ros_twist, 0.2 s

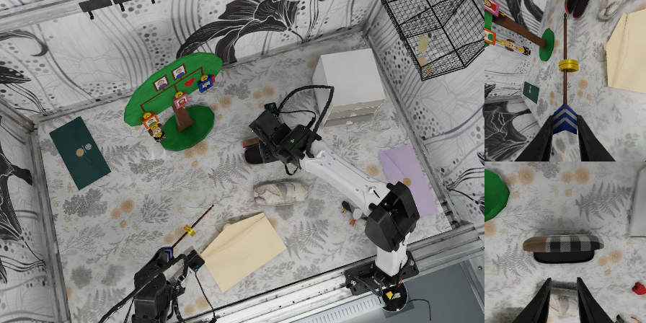R 409 -123 118, 35 -5 -94, -8 -100 3, 37. L 205 232 190, 67 -19 -71, -72 -38 -58, 31. Camera 116 69 1112, 27 -9 -96, -31 -95 0

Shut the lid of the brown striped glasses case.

right_twist: {linear: {x: 0.103, y: -0.011, z: -0.010}, angular: {x: 0.00, y: 0.00, z: 0.00}}
right_gripper: {position: 0.036}
left_twist: {linear: {x: 0.000, y: 0.000, z: 0.000}, angular: {x: 0.00, y: 0.00, z: 0.00}}
left_gripper: {position: 0.000}
